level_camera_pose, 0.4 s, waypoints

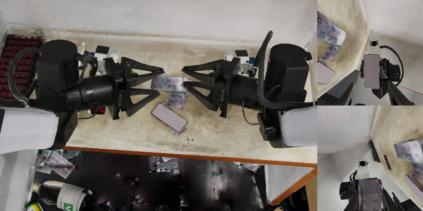R 55 607 346, -90 21 38, 5 92 -38, 32. L -10 593 328, 92 24 31, 13 -93 33, 50. Camera 700, 0 90 43, 100 1 0
R514652337410521538505592462032 L497648332592524531513407533050

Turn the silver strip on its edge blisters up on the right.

R521648337418544537539590481000 L489643334584546529545411511050
